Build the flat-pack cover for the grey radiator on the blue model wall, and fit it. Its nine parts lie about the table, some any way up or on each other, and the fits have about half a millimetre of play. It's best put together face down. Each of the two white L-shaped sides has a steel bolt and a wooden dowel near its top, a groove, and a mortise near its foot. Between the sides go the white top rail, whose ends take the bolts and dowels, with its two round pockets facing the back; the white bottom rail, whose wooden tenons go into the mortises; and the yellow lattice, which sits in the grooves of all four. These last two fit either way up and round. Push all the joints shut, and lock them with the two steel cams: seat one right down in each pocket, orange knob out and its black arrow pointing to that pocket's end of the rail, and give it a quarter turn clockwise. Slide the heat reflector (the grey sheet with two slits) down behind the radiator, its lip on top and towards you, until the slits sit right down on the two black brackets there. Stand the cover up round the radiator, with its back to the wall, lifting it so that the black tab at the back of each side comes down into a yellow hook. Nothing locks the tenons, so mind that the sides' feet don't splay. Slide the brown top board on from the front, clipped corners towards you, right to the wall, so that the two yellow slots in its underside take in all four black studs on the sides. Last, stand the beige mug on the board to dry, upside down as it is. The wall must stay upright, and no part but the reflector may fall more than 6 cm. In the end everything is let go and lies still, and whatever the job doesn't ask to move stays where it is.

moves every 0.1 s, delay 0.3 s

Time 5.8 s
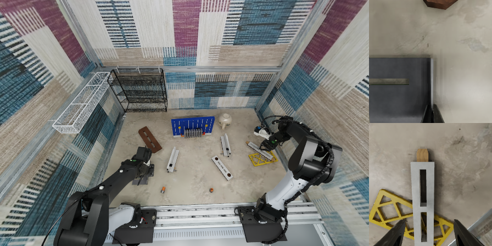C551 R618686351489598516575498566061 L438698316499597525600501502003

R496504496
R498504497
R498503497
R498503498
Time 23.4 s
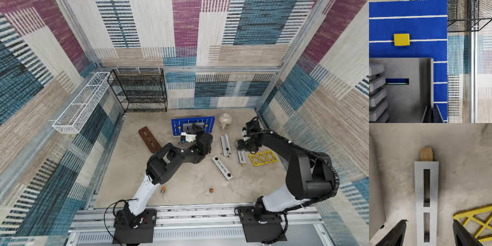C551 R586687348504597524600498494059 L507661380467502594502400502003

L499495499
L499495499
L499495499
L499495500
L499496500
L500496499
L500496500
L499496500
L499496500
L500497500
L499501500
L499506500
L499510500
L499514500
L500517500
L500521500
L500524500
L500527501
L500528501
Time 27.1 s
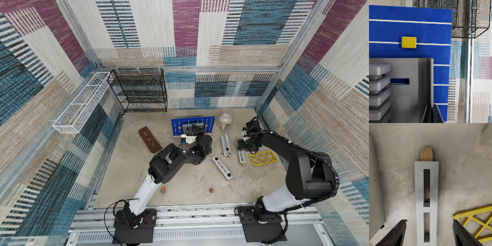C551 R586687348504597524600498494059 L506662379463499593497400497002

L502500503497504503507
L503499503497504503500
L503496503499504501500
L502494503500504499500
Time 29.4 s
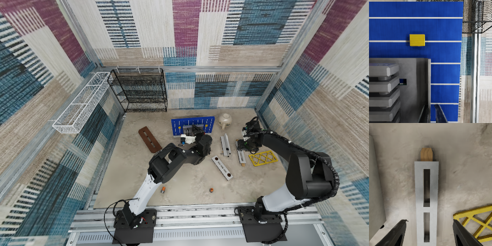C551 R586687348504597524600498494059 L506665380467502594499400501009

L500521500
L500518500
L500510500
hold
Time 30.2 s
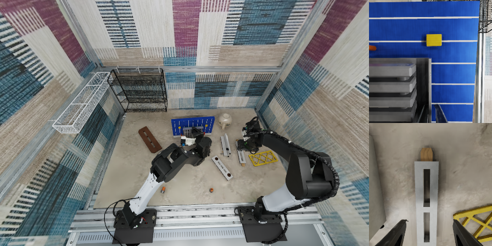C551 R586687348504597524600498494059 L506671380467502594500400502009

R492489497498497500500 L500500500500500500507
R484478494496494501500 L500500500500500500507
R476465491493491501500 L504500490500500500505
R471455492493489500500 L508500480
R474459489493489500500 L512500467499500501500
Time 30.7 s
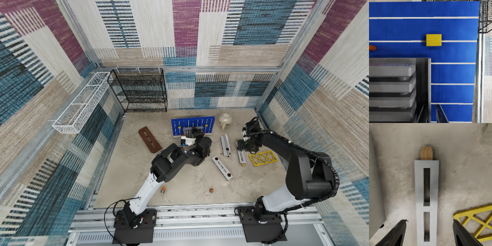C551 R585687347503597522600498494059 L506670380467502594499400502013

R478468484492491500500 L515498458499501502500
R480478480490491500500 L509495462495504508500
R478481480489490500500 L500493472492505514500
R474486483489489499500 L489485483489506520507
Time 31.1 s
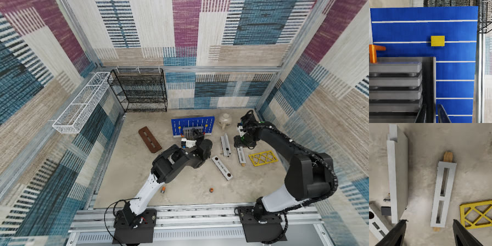C551 R577676347501598519600498505059 L507673375467502594501400503015

R472492483488488499500 L484483490487507524507
R474497482488489499500 L485487491486509526506
R477497483489490499500 L488493492485510525500
R478496484490490499500 L490498491483511527500
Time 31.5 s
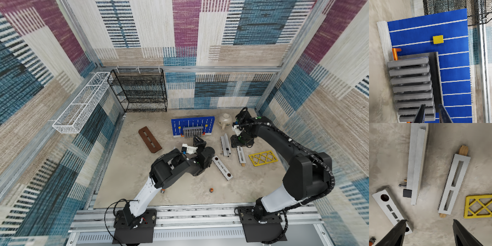C551 R570671343501599511599498515059 L508674365472506596514402510020

R476496485490490498500 L490499489481512528500
R474500484490489498500 L488499488481513528505
R474505484489489498500 L487500487481513527505
R478510484490490498500 L487502487481513526506
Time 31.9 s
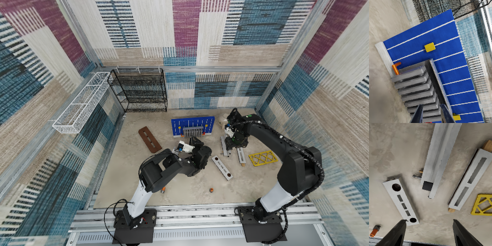C551 R562671340501600501597498526059 L504673363478514597537409521023

R481513487491492498500 L488503487481513526500
R480521488492491498500 L486504486479514526505
R476528487491490497500 L484505484477515527500
R475532488491490497500 L483505483477515525500
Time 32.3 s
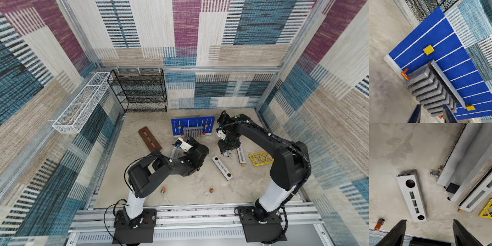C551 R553675337504600493593499536059 L500673360484525595558425530030

R477534488491490498500 L484506483478515524500
R486521491494494499500 L484507482478515523505
R494509494497497500500 L483507481477516523505
R499501495 L483504481476517521505
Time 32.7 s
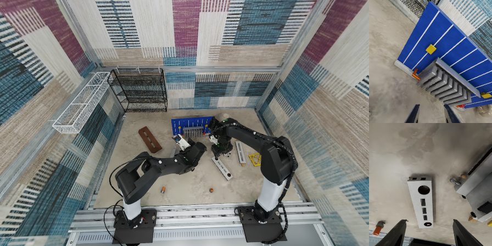C551 R546684334509599486589499546059 L496673357489540591576445534033

R501500495 L483500481476518520500
R501499494497499499500 L485497482478517517500
R501499493497499499500 L486498482478517516500
R502499493497499499500 L486500480477517515500
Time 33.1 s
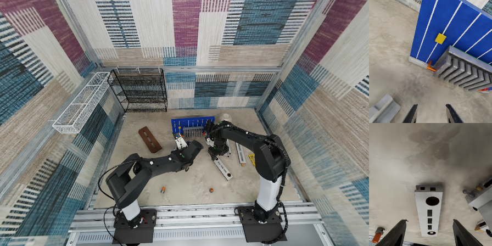C551 R543688334509598485588499548059 L491677353491560580590471531039

R501499494 L484500479475518515500
R501499495 L483499478475519513500
R501499496 L482497477475519512500
R501500498 L483497476476518510500
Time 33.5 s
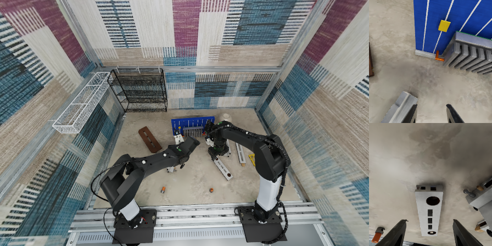C551 R543688333509598484587500549059 L487679350493574566597490522039

L484496476476517508500
L484497475475518507500
L482499473473519506500
L482502472472519505500
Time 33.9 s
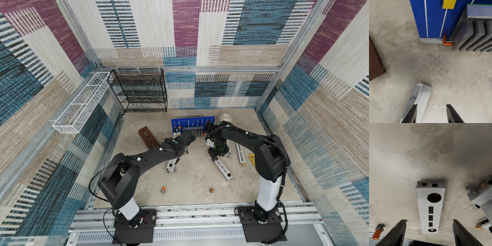C551 R543688332510598482587500549059 L482679346494587549600502509039

L482505470470519504500
L481508467467520502500
L480507465465520500500
L485504469473516500500
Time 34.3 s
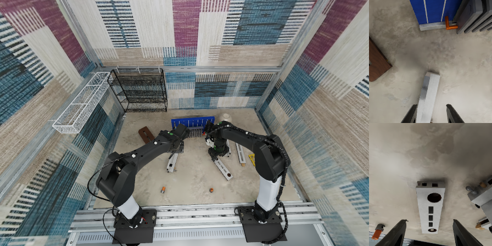C551 R543688332510598482587500549059 L478678343497595532600504496039

L492501473482511500500
L498499477489508501500
L499498482492505501500
L499498486494504501500
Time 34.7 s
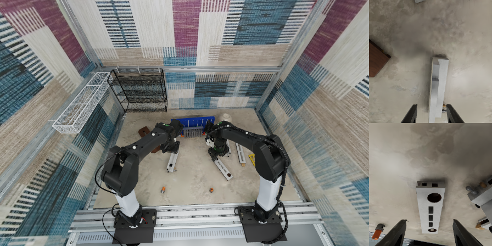C551 R543688332510598482587500549059 L473680339500600508598501482039

L499498488495503501500
L499498491496502501500
L500498494
L500498497
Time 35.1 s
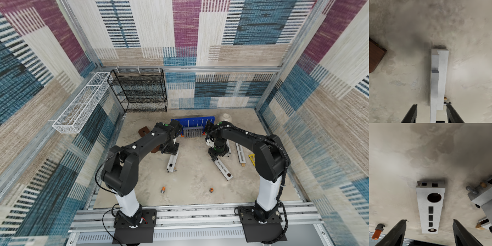C551 R543688332510598482587500549059 L472681336501600503598500478039

hold
hold
hold
hold
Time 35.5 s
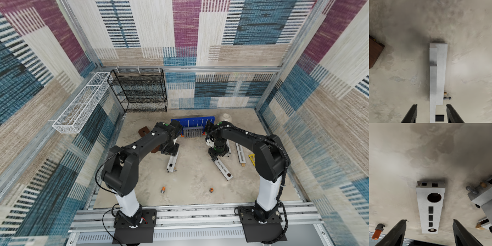C551 R543688332510598482587500549059 L472680334500600500597500476039

hold
R500508501 L502510500
R501516502501500499500 L504519500501501500500
R500523502 L504528500501501500487
R500525503 L503533500501501500487
R499518505 L502527502502500499491
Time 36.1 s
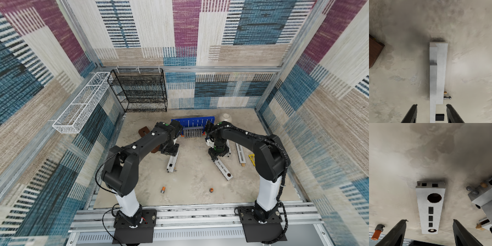C551 R543689332510598482587500549059 L472680334500600500597500476039

R498513506 L502522504
R497510507503500501500 L502518505
R498509505 L502518505
R500509504 L501517503
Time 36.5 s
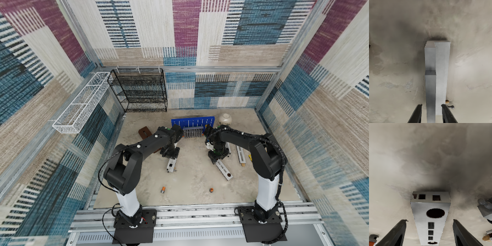C551 R544695331511598481587500549059 L473688333499600499597500475027

R500506503 L500516502
R500503503 L500515501
R500502503 L500514501
R500502502 L500514501
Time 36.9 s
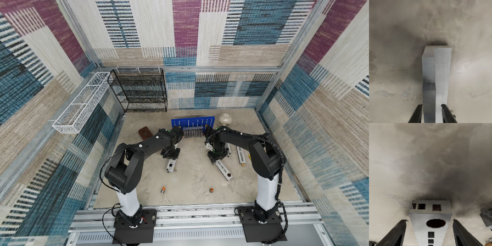C551 R543698331510598482587500549059 L473692334500600500597500475026

R500501502 L499513501
L499511500
L499509500
L499507500
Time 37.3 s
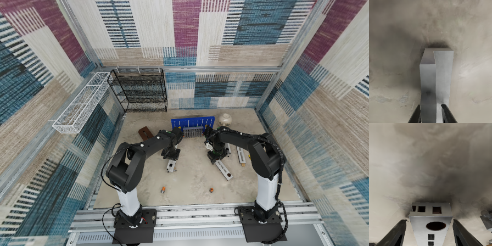C551 R543698332510598483587500549059 L473695334501600501597500475026

L499507499
L498507499
L498507499
L499505499
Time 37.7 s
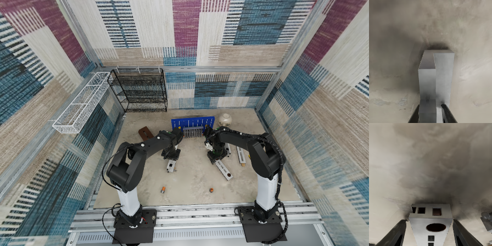C551 R543698332510598482587500549059 L473695334501600501597500475026

L499505499
L499505499
L499505499
R500500501500500500460 L498506499
R500500501500500500460 L498507499499500501500
R500487500500500500460 L498507499
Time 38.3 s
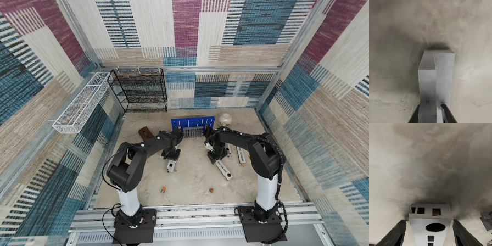C551 R543698332510598483587500549059 L473695334501600501597500475026

R500473500500499500461 L498507499
R507467497501495501461 L498507499
R515465494501491502461 L498507499
R525472487501485502490 L499507499
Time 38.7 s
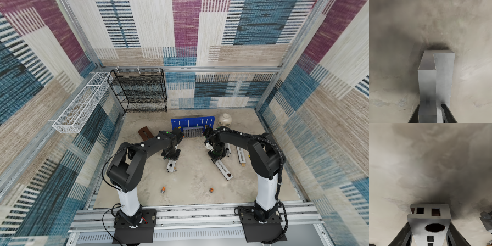C551 R543698332510598482587500549040 L473695334501600501597500475026

R532480483502481503490 L499507499
R533488481501479502490 L499507498
R529492485502478502490 L499507499
R524493491504478503490 L499507499
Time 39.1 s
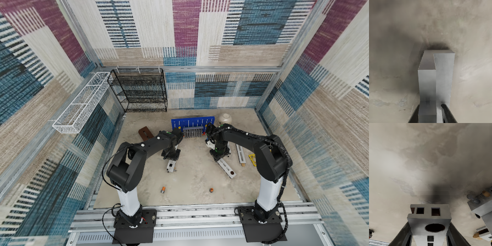C551 R548691330510598485581501558040 L473695334501600501597500475026

R524493492505478503490 L498507499
R526493491505477503490 L498507499
R528493491505476503490 L498507499
R528494491504475502490 L499507499
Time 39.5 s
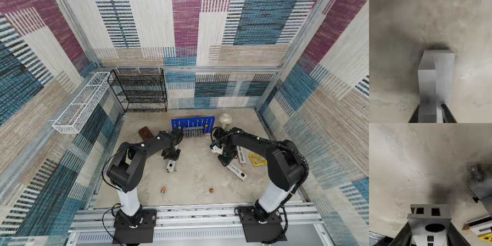C551 R557691324512598486568502573040 L473695334501600501597500475026

R528495491504475501490 L499507498
R526496491504476500490 L499507499
R525496491503477500490 L498507499
R526496492503477500490 L498507499
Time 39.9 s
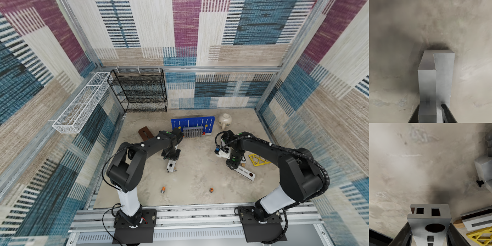C551 R565690321512599490554502584040 L473695334501600501597500475026

R527496491503477499490 L499507499
R529496489503476498490 L499507498
R530496488502474498490 L499507498
R529497489502475497490 L498507499
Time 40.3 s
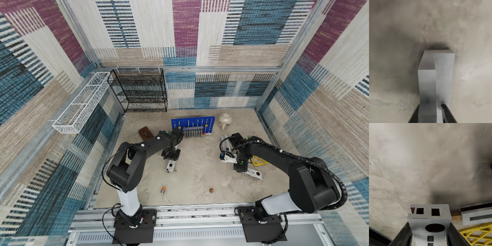C551 R573690317513599494535501594040 L473695334501600501597500475026

R528498490501475497490 L498507499
R526499490501476496490 L498507499
R526499491501477496490 L499507499
R522509492501480496490 L499507499
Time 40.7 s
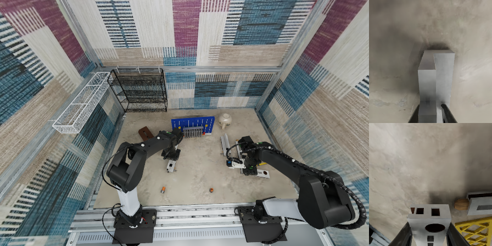C551 R582690313515599498515500599040 L473695334501600501597499475026

R518519495501483496490 L499507499
R511523498501488497490 L498507499
R506520503502492498490 L498507499
R503511507503496499490 L499507499
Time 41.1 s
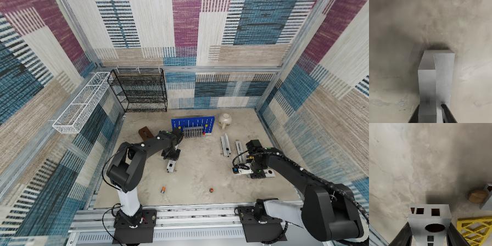C551 R589692309518598500496501600040 L473695334501600501597500475026

R503505507504498499490 L499507498
R502502505503499499490 L499507498
R502501501 L498507499
R502501500501499500525 L498507499
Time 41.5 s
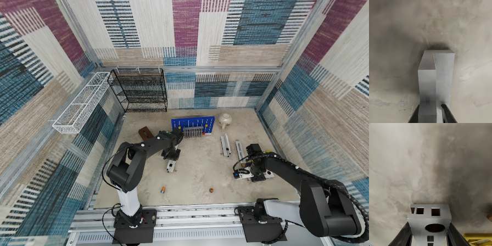C551 R591698308519598501489502599040 L473695334501600501597499475026

R501501499501500500525 L498507499
R501501498500500500522 L499507498
L499507498
L499507498
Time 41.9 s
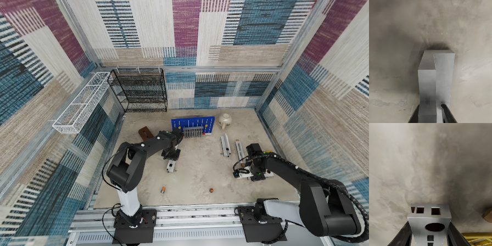C551 R591698309520598502488500599052 L473695334501600501597499475026

L498507499
R500496499 L498507499
R500493499 L498507499
R500486498 L499507499
R500481498 L499507499
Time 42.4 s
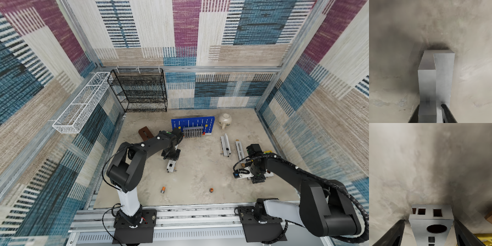C551 R591698309520598503488500599063 L473695334501600501597499475026

R500478500 L499507499
R500479501 L498507499
R500483499 L498507499
R500486498 L499507499
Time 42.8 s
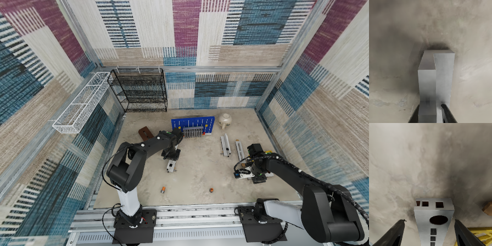C551 R591695309520598504488499599063 L473695334501600501597499475026

R500486499 L499507498
R500486501 L499507498
R500485501 L498507499
R500488501 L498507499
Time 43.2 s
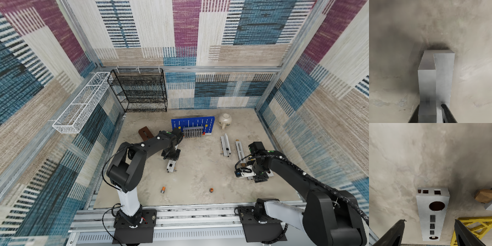C551 R591691308520598503488499599063 L473695334501600501597499475026

R500491501 L498507499
R500493501 L499507498
R500494502 L499507498
R500495503 L499507498
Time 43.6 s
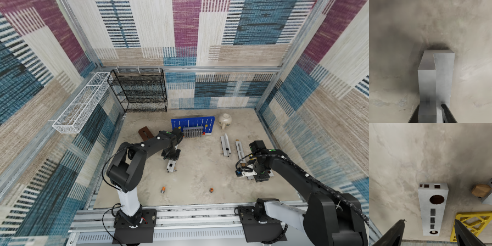C551 R591689308520598503488500599063 L473695334501600501597499475026

R500497501 L498507499
L498507499
L498507499
L499507498
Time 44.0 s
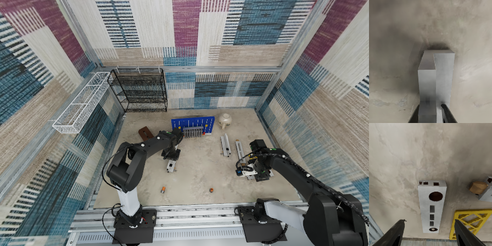C551 R591687309520598503488500599063 L473695334501600501597499475026

L499507499
L498507499
R498500508506510502500 L498507499
R496501515512520504500 L499507499
R495501521517527506500 L499507498
R494501524519530507500 L499507499
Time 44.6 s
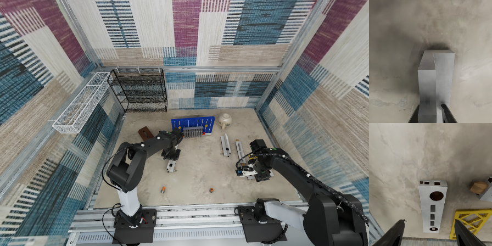C551 R591687308520598502488500599063 L473695334501600501597499475026

R494502523519530508500 L498507499
R493504521518530509500 L498507499
R493505520516528510500 L498507499
R493505519515526510500 L499507498
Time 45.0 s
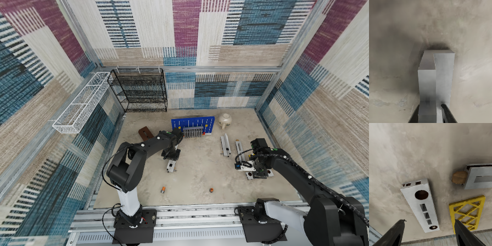C551 R591686314518598512514485598063 L473695334501600501597499475026

R492504521516527512500 L499507498
R492504522517528513500 L499507499
R492504522518528513500 L498507499
R492502523518527513500 L498507499
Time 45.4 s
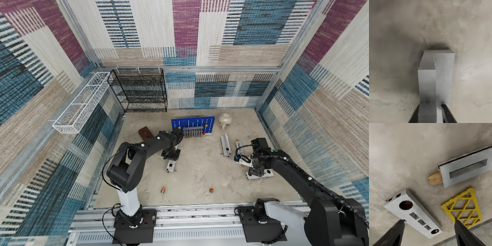C551 R590686319516596521539474588063 L473695334501600501597499475026

R492502523518526514500 L498507499
R492500525518525515500 L499507498
R491500526518526516500 L499507499
R491499528519527518500 L499507499
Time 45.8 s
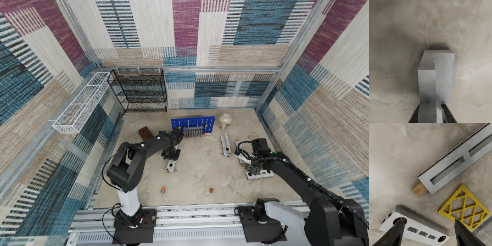C551 R589687323514594530563468571063 L473695334501600501597499475026

R492499527519526518500 L498507499
R492500526518524517500 L498507499
R492499527518523518500 L498507499
R492498528519524519500 L499507498
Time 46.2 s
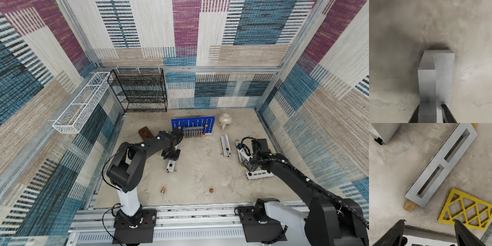C551 R588687328512592538579468552063 L473695334501600501597499475026

R491498530519524521500 L499507498
R491498530519525522500 L499507498
R490497532520525524500 L498507499
R489495533521525525500 L498507499
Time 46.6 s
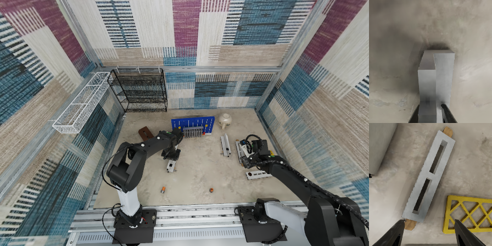C551 R587687333509587549594476525063 L473695334501600501597499475026

R490494527517518520500 L498507499
R492493521514511514500 L499507499
R494492516511505508500 L499507498
R494495512508502505500 L499507498
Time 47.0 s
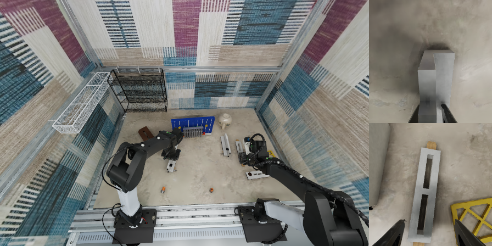C551 R586689338507582556600490502063 L473695334501600501597499475026

R494496510507501504500 L498507499
R495497509506501503500 L498507499
R496497508506500503500 L498507499
R496496507505499502500 L499507498
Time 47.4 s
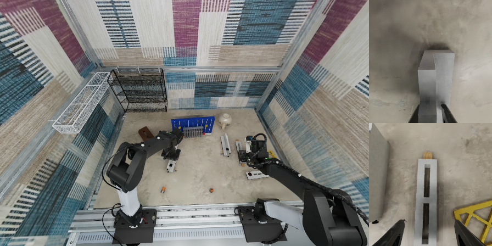C551 R586688341506580560600497495063 L473695334501600501597499475026

R497496506504499501500 L499507498
R498496505 L499507499
R499498503 L498507499
L498507499
